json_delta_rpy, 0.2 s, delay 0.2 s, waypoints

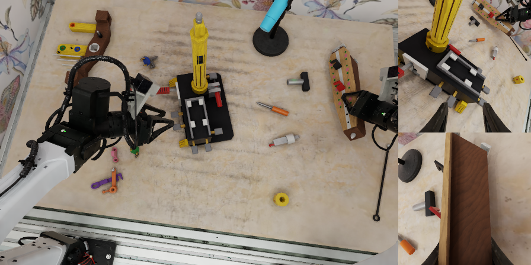R 489 -377 55, 60 33 -73, -2 -90 -43, 45. L 345 112 134, 36 -77 -53, -63 -62 47, 42. Camera 159 1 764, 25 4 -97, 13 -99 -1

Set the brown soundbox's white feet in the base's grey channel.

{"right": {"position": {"x": -17.8, "y": 58.2, "z": 60.0}, "rotation": {"roll": 13.1, "pitch": 4.2, "yaw": -7.6}, "grip": 0.00}, "left": {"position": {"x": -38.2, "y": -1.0, "z": -32.0}, "rotation": {"roll": 7.3, "pitch": 4.9, "yaw": 3.1}}}
